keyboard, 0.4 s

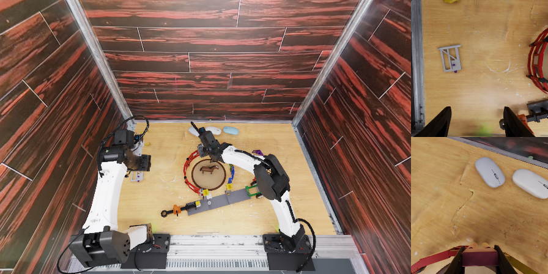R -11 807 568, -29 70 65, 91 0 41, 36. L -279 676 379, 0 92 38, 100 0 -1, 59. Camera 911, 0 78 62, 100 0 0

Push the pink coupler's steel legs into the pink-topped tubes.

R> r4 w2 z17
